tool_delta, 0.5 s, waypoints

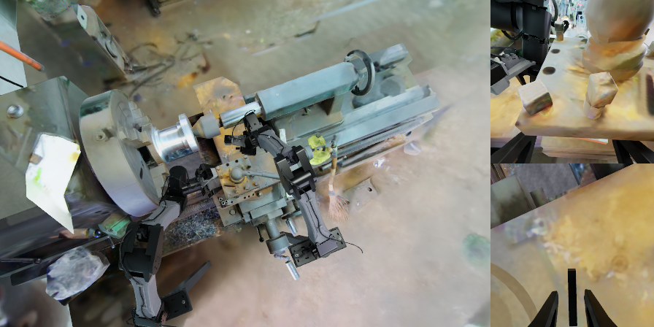R -27 1109 346, -43 90 4, 5 -1 100, 30. L -111 1005 190, 87 34 36, 39 -1 -92, 83. Camera 2098, -1 97 24, 100 1 0

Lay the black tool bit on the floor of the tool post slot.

R493501510500500500501 L500505502485503505505
